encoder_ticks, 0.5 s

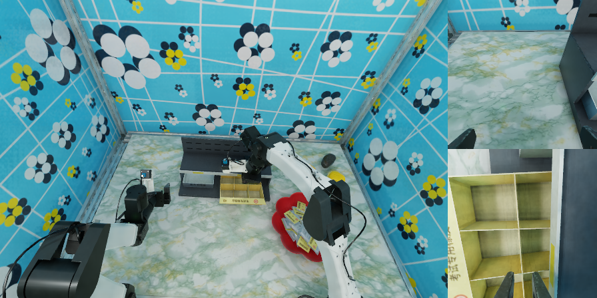R joints 29 132 125 -71 -8 -58, 422 -42 103, 10 22 -97, 99 -5 9, 16. L joints -1 89 22 43 -2 -2, 388 304 82, 92 2 -40, 2 -100 1, 93. Camera -51 45 797, 67 0 -74, 3 -100 3
2382,3551,3470,1239,1956,1391,16,2032,3059,2299,2540,2024,2027,93

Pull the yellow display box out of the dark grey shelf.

2356,3606,3513,1211,1868,1349,15,2032,3059,2299,2540,2024,2027,93
